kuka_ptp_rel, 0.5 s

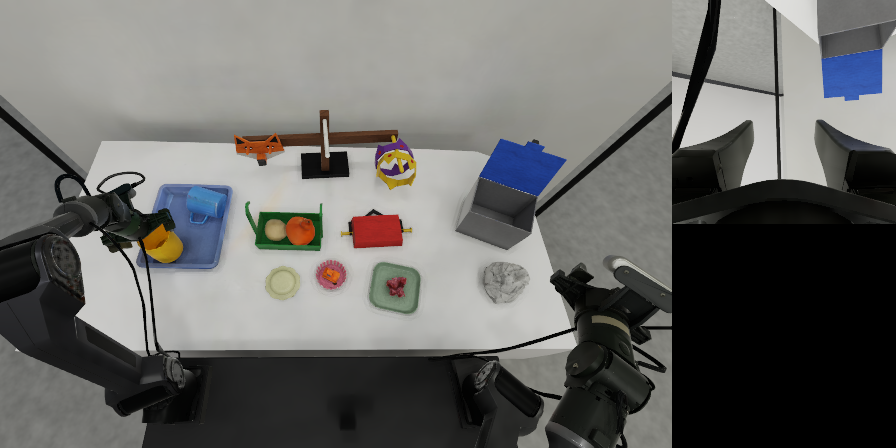R joints -48 31 -29 4 32 -5, 169 -443 330, 68 -55 -48, 64 76 3, 57. L joints 22 105 -57 3 29 -7, 335 458 119, 23 13 -96, -48 88 1, 95. Camera -4 5 859, 46 -1 -89, 2 -100 2

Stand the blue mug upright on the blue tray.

R: GRIP(58.7)
L: PTP_REL {A1 1.32, A2 8.35, A3 -20.15, A4 -14.86, A5 18.39, A6 -7.63}
L: GRIP(95.4)
